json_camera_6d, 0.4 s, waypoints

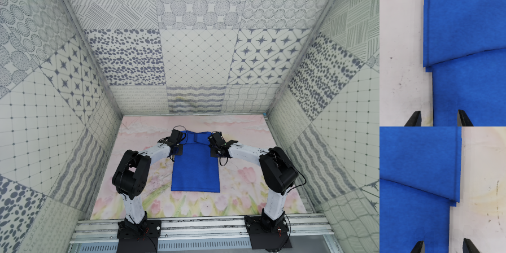R 174 159 968, 4 18 98, 100 2 -4, 35. L -89 146 970, 2 17 98, 100 4 -3, 35. Camera 890, 1 -64 -77
{"right": {"position": [0.174, 0.159, 0.968], "rotation": [0.027, -0.984, 0.179, 0.999, 0.020, -0.040], "gripper": 0.035}, "left": {"position": [-0.089, 0.146, 0.970], "rotation": [0.048, -0.984, 0.172, 0.999, 0.043, -0.032], "gripper": 0.035}}

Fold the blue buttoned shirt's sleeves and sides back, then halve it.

{"right": {"position": [0.174, 0.164, 0.972], "rotation": [0.027, -0.979, 0.200, 0.999, 0.022, -0.029], "gripper": 0.035}, "left": {"position": [-0.090, 0.147, 0.974], "rotation": [0.042, -0.984, 0.175, 0.999, 0.040, -0.016], "gripper": 0.035}}
